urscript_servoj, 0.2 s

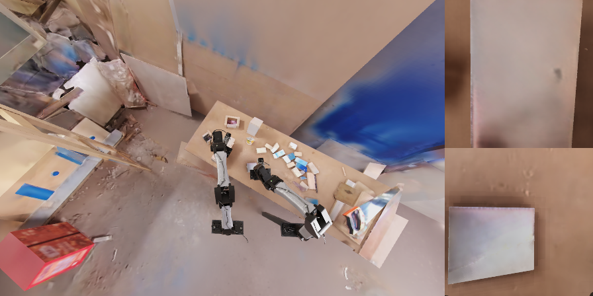R joints 40 114 79 -32 15 30, 375 26 61, 45 4 -89, 11 -99 1, 92. L joints 9 132 123 -63 10 35, 519 286 111, 31 -12 -94, -46 -89 -4, 91. Camera 215 279 1058, 31 1 -95, 4 -100 1
servoj([0.6909, 1.9864, 1.3788, -0.5598, 0.2690, 0.5158]) # right
rq_move(0) # right
servoj([0.1558, 2.3106, 2.1517, -1.1027, 0.1786, 0.6137]) # left
rq_move(4) # left

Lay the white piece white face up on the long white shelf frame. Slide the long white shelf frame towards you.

servoj([0.7058, 2.0475, 1.4274, -0.5134, 0.2994, 0.5368]) # right
servoj([0.1670, 2.3253, 2.1801, -1.1429, 0.2144, 0.6452]) # left
rq_move(0) # left
